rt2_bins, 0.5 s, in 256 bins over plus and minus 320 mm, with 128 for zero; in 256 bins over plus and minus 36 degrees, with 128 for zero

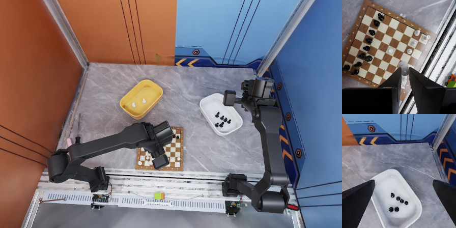R 355 -316 286, 76 -2 -65, -4 -100 -1, 86. L 138 35 145, 11 -23 -97, -89 -45 0, 9. Camera -105 -19 940, 47 1 -88, 5 -100 1

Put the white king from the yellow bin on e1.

0 128 128 128 128 128 128 0 118 124 115 129 128 118 245
